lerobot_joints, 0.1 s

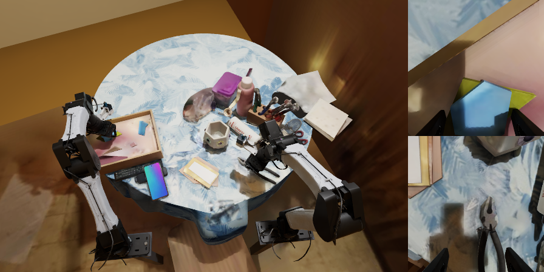R joints 11 75 51 -48 -14 -35, 261 -216 103, 26 30 -92, 75 -66 -1, 65. L joints 15 136 122 -67 7 34, 488 419 59, 18 -8 -98, -34 -94 1, 74. Camera -139 -7 942, 54 -3 -84, -9 -100 -2
{"right_j1.pos": 11.3, "right_j2.pos": 74.5, "right_j3.pos": 51.0, "right_j4.pos": -48.0, "right_j5.pos": -14.0, "right_j6.pos": -35.0, "right_grip.pos": 69, "left_j1.pos": 15.1, "left_j2.pos": 136.0, "left_j3.pos": 122.2, "left_j4.pos": -67.4, "left_j5.pos": 7.2, "left_j6.pos": 33.9, "left_grip.pos": 78}

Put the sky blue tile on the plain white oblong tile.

{"right_j1.pos": 11.3, "right_j2.pos": 74.5, "right_j3.pos": 51.0, "right_j4.pos": -48.0, "right_j5.pos": -14.0, "right_j6.pos": -35.0, "right_grip.pos": 70, "left_j1.pos": 15.0, "left_j2.pos": 135.3, "left_j3.pos": 121.4, "left_j4.pos": -67.1, "left_j5.pos": 7.2, "left_j6.pos": 33.8, "left_grip.pos": 33}
